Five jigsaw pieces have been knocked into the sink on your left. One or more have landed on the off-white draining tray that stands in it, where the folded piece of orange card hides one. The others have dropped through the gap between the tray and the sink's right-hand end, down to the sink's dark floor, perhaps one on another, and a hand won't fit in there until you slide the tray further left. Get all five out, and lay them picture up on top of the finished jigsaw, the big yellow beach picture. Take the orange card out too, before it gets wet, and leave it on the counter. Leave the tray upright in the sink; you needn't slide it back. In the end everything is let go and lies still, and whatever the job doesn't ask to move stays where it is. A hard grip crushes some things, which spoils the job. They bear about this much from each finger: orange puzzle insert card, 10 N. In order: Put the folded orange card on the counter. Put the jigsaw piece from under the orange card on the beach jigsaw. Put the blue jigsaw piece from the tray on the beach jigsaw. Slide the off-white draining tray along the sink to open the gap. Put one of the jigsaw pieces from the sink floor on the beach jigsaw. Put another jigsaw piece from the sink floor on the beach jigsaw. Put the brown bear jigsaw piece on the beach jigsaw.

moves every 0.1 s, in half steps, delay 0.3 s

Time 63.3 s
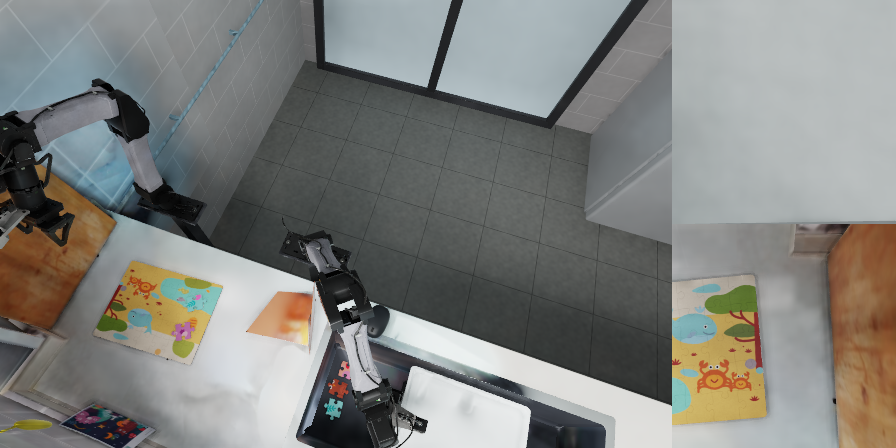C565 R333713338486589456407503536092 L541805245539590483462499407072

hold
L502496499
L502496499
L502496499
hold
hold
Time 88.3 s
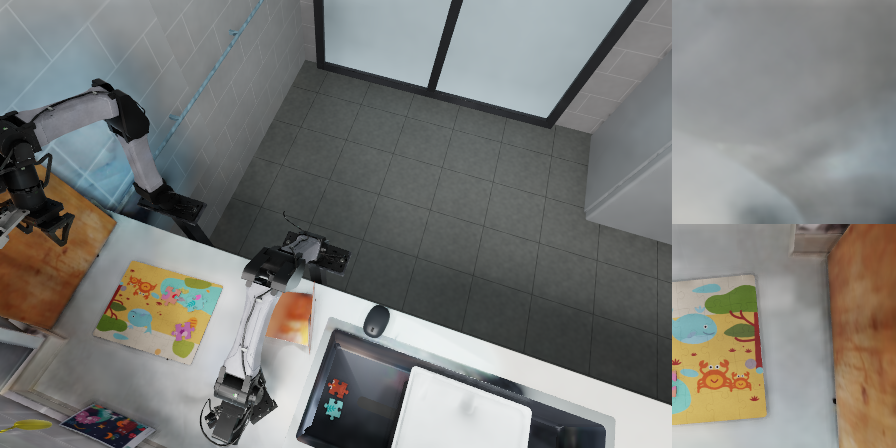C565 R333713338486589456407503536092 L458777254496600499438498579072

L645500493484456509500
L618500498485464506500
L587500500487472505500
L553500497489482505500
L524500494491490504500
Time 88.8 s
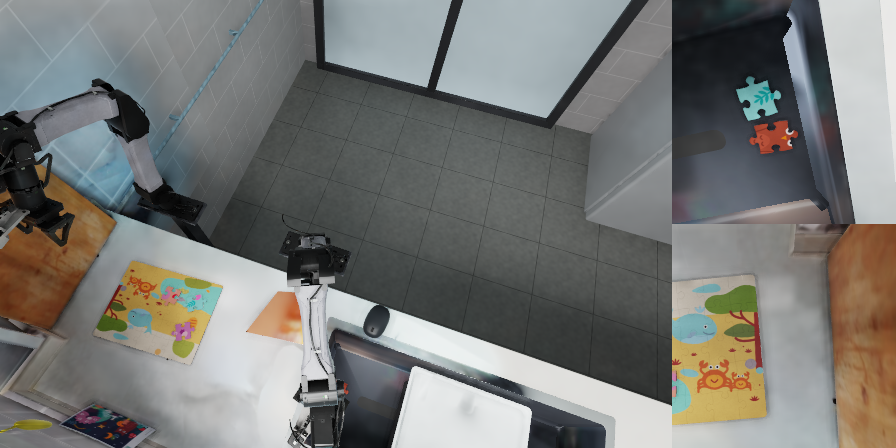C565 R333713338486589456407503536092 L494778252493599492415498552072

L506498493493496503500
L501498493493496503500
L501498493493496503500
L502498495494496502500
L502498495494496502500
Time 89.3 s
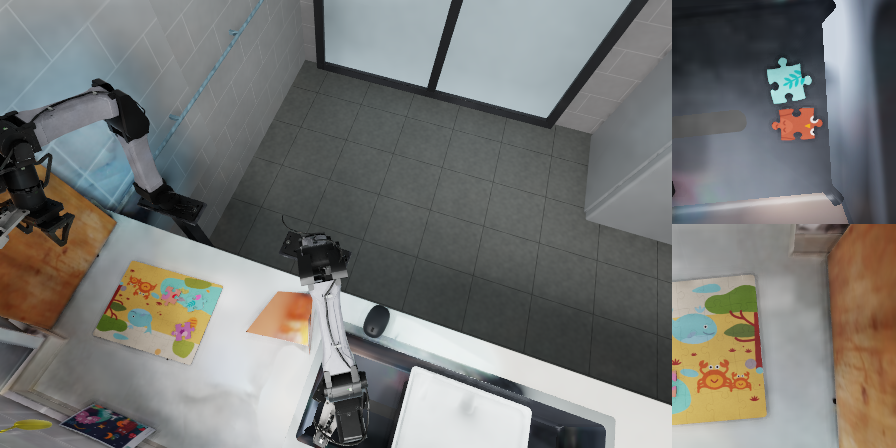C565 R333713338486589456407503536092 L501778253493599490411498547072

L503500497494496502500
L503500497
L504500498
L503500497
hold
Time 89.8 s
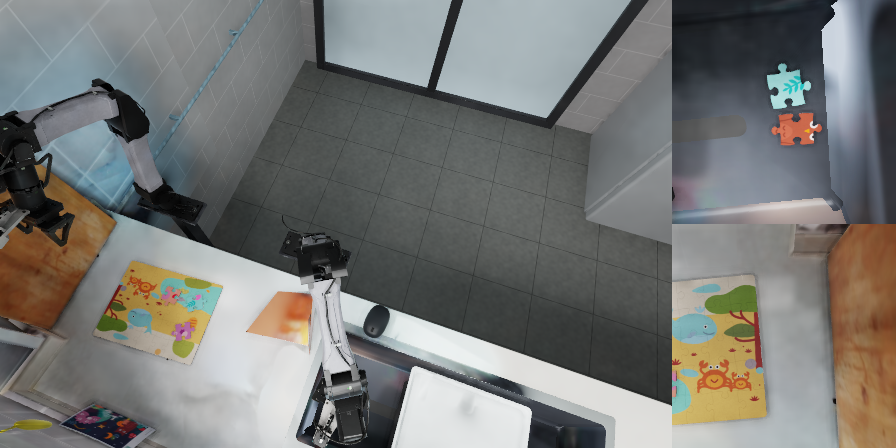C565 R333713338486589456407503536092 L501778252492599487411498546072

hold
hold
L500530500498498501495
L497560499496494502495
L497576497494494502500
L497584488492492501500
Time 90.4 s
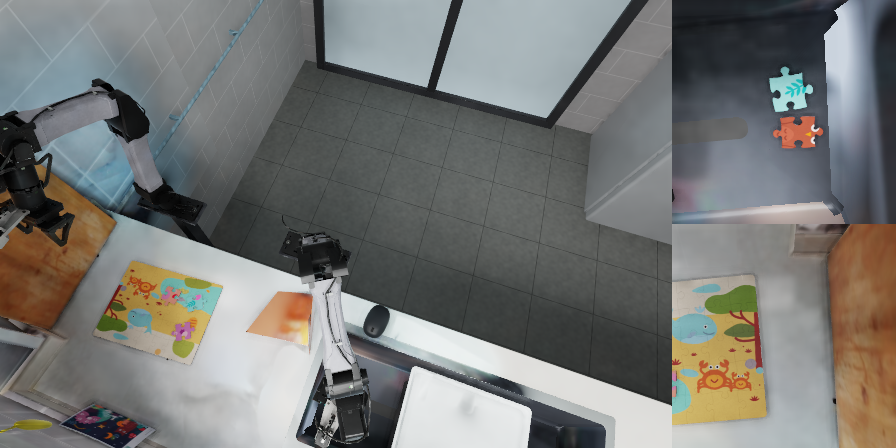C565 R333713338486589456407503536092 L501778252492599486411499545071

L498592479490492502500
L498596481491490504500
L496610486495494504500
L496612491
L496604491498496501500
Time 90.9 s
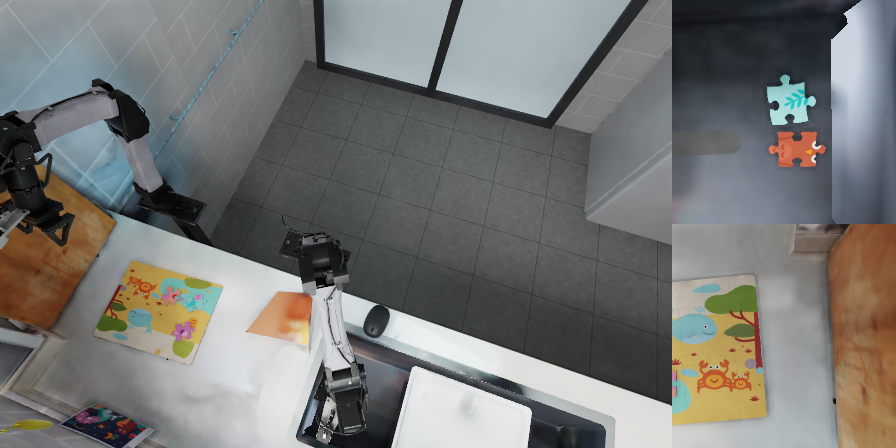C565 R333713338486589456407503536092 L500790252491598481409500540068

L495580493
L496570495
L494564496
L493568503
L491570510507502501500
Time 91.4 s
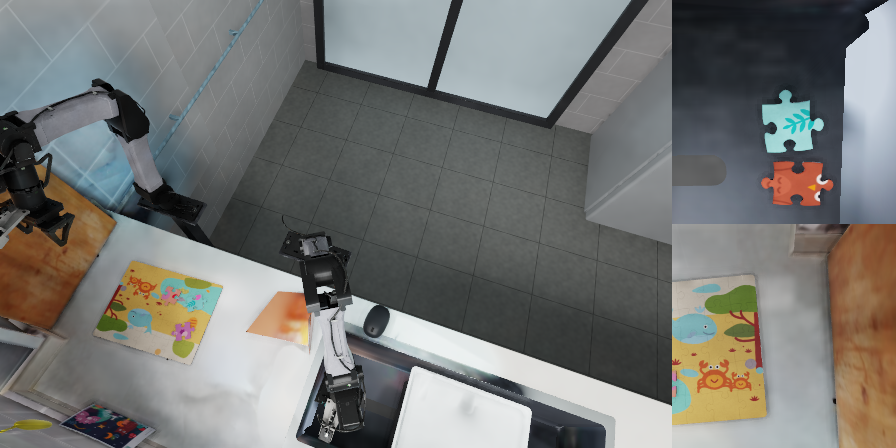C565 R333713338486589456407503536092 L500804251491597478407500538068

L491564510507502501500
L491558508506502499500
L491554510506502499500
L490554513507502501500
L491558515509502501500
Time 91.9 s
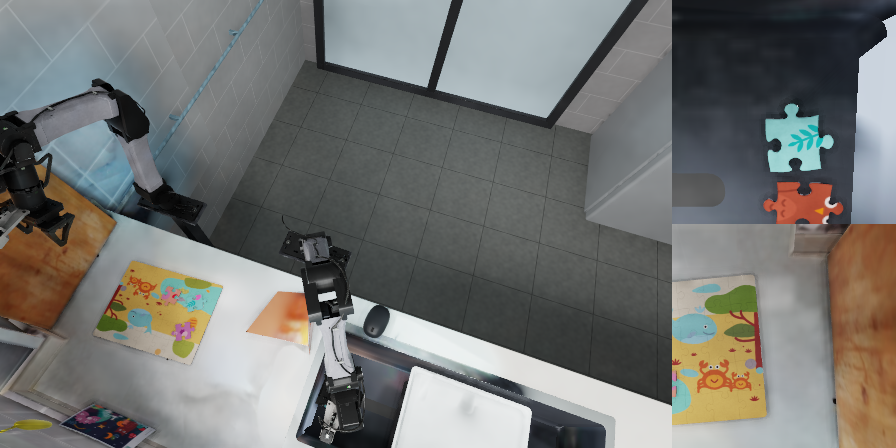C565 R333713338486589456407503536092 L500810250491597477407500537068

L489554515509502501500
L489548515509502501500
L491540515507502501500
L491538515507502501500
L490538517509502501500
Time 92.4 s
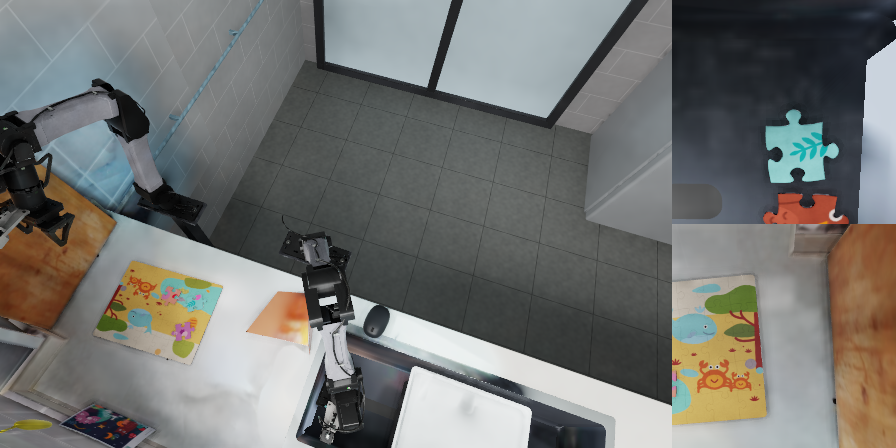C565 R333713338486589456407503536092 L500813250491597476407500537068

L488538518509502501500
L492534517509502501500
L494520511
L497508503
hold
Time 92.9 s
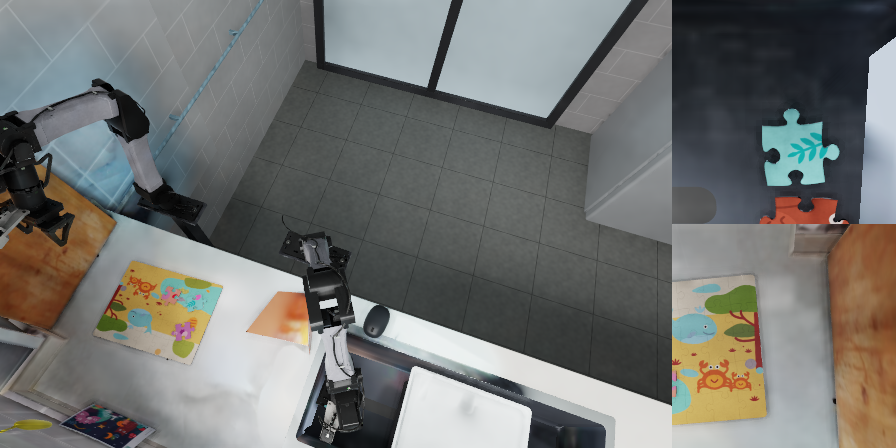C565 R333713338486589456407503536092 L500817251491597479407499537068

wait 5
L501528497
L498584501499502498500
L498610505
L499582503
L504530490495502498500
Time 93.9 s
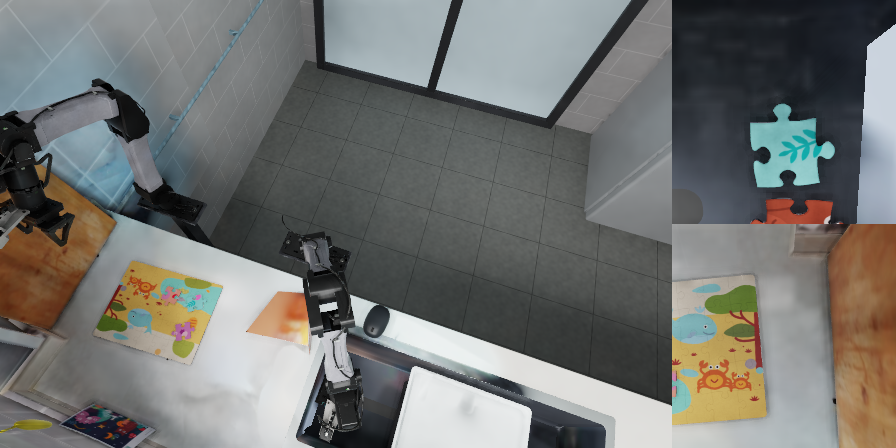C565 R333713338486589456407503536092 L499821252490597480407498537068

L509492475490502498500
L508486477490502498500
L506488482492502497500
L506488484495502498500
L505488487
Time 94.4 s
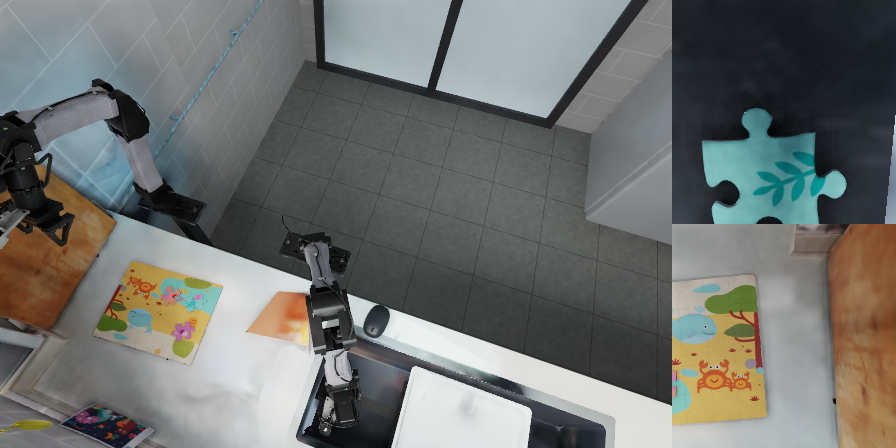C565 R333713338486589456407503536092 L498833255490598482408497538068

L505490491
L505490491
L505490491
L502490490
L503490492
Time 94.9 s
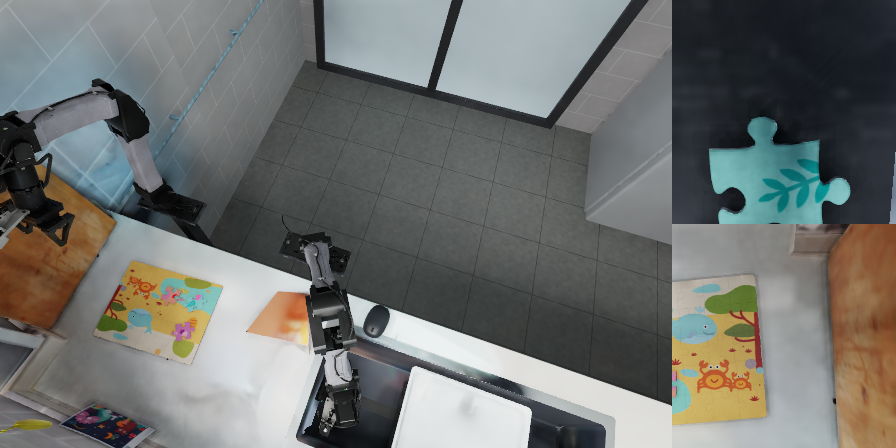C565 R333713338486589456407503536092 L499833254490598481408498539068

L502492495
L503494497
L501494497
L501494497
L501494497
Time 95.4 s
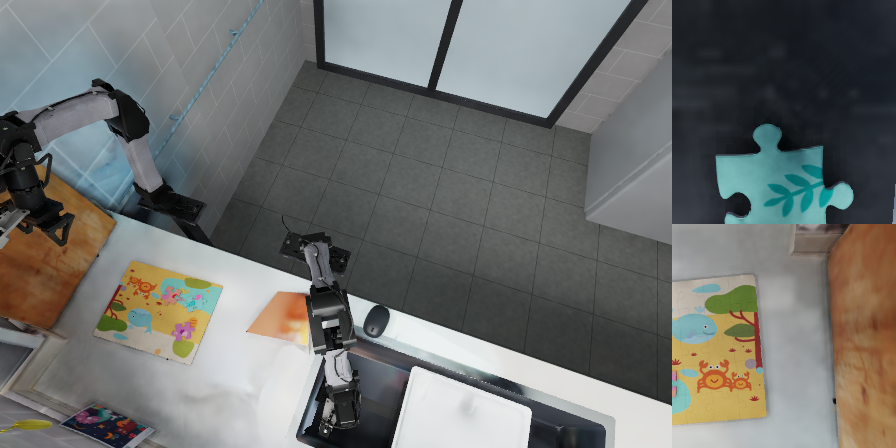C565 R333713338486589456407503536092 L499833253490598480408498539068

L502496499
hold
hold
hold
hold
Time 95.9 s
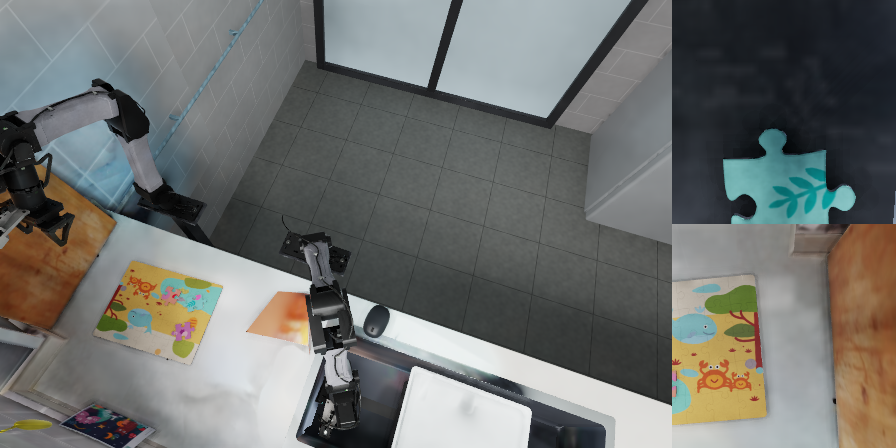C565 R333713338486589456407503536092 L499832252490597479408499539068

L499508503
L499516503
L500524504
L499530507
L498534510
L497540512
L497540514
L498540516
L497540519
L496540521
L496540521505500502495
L495536519505500502495
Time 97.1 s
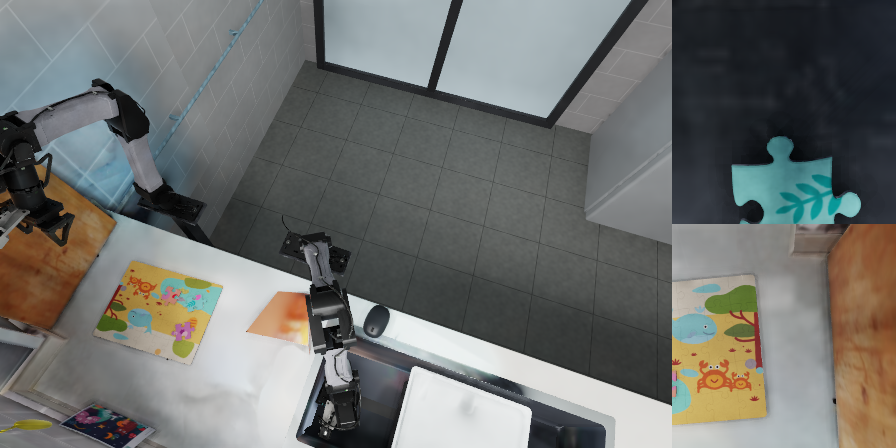C565 R333713338486589456407503536092 L499832251491597478408500539068

L497524514504500500492
L497524514504500500492
L500522515504500500492
L499518518504500500492
L500516520506500499492
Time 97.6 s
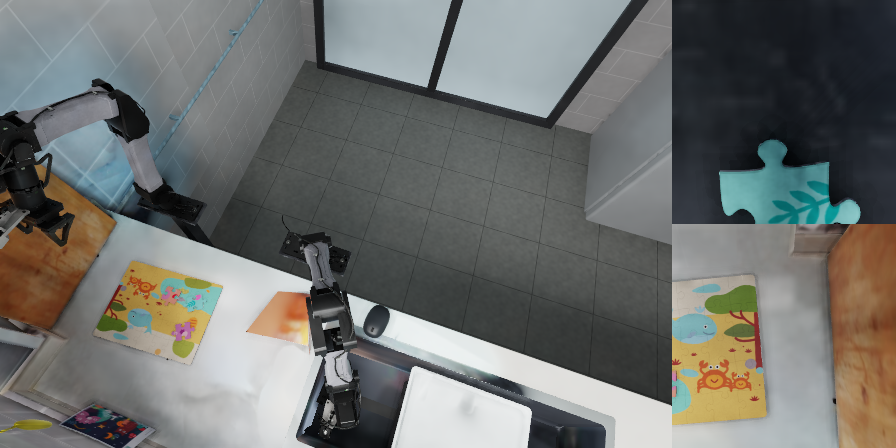C565 R333713338486589456407503536092 L499834251489597478408499539057

L500516520506500499492
L500518522508500499492
L499518522508498499492
L499518524508498499492
L501518523508498499492
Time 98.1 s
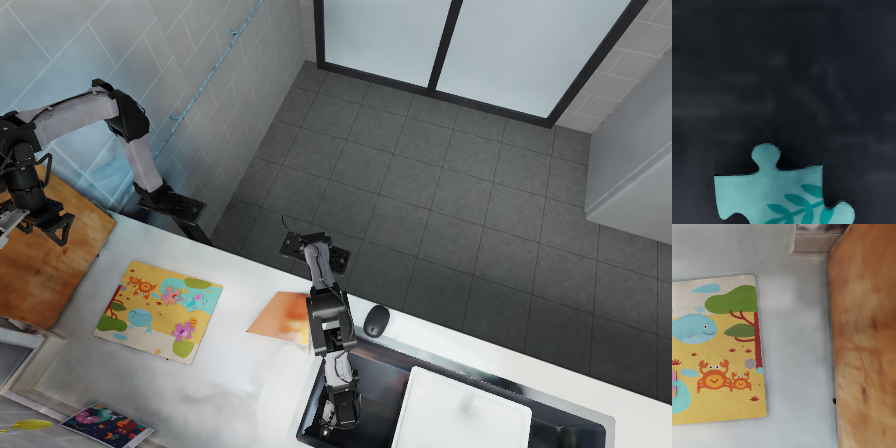C565 R333713338486589456407503536092 L498834251489597476408499540043

L502518525508498499495
L501518523508498499495
L502470519508498499506
L504422516508498499500
L505376513508500499500
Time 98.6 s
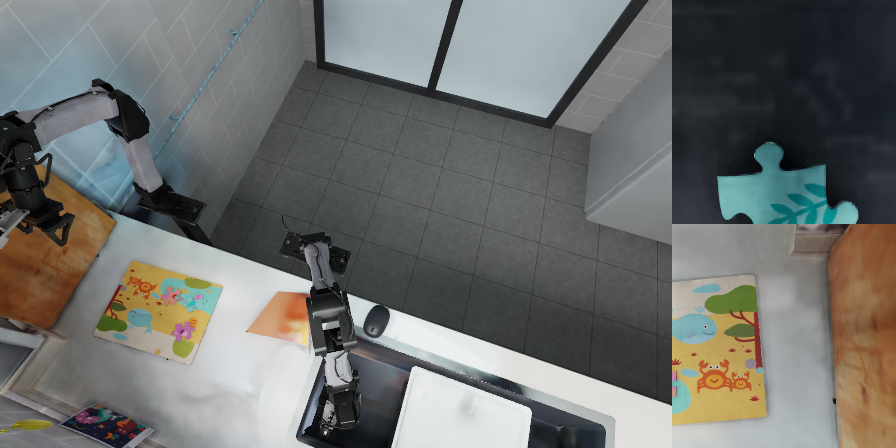C565 R333713338486589456407503536092 L498834251489597476408499540042

L506332504
L503350488
L502348490
L498350501
L499326503
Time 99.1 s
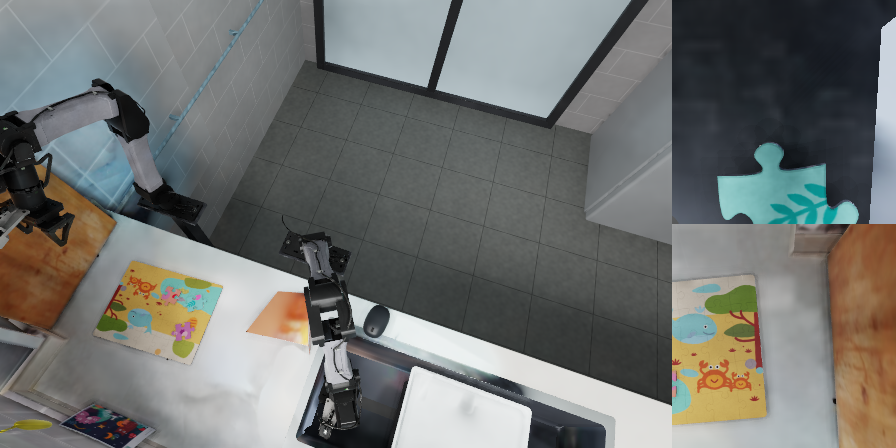C565 R333713338486589456407503536092 L499819252491597479408500539042

L502346488
L501338487492500501500
L499338498
L497320508
L499346503
